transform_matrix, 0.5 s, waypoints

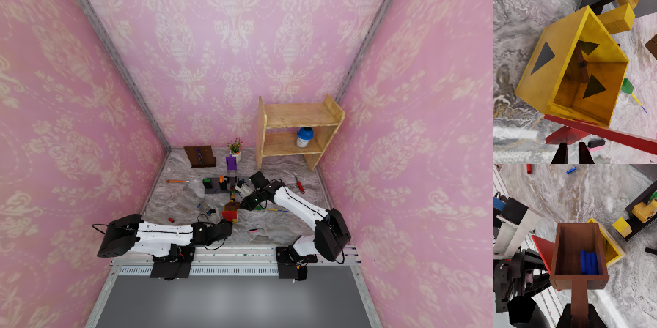R 195 -35 159, -7 65 -76, 71 -50 -49, 12. L 132 30 64, 53 -41 -74, 38 -67 64, 11. Camera -111 -54 898, 62 0 -79, 0 -100 0
right matrix: 0.702 0.709 -0.067 0.195 0.572 -0.505 0.647 -0.035 0.425 -0.492 -0.760 0.159; gripper: 0.012
left matrix: 0.762 0.376 0.527 0.132 0.617 -0.669 -0.414 0.030 0.197 0.641 -0.742 0.064; gripper: 0.011

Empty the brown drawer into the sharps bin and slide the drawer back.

right matrix: 0.869 0.439 -0.230 0.196 0.477 -0.617 0.625 -0.027 0.133 -0.653 -0.746 0.174; gripper: 0.000
left matrix: 0.762 0.376 0.527 0.132 0.616 -0.670 -0.414 0.031 0.197 0.640 -0.743 0.064; gripper: 0.010
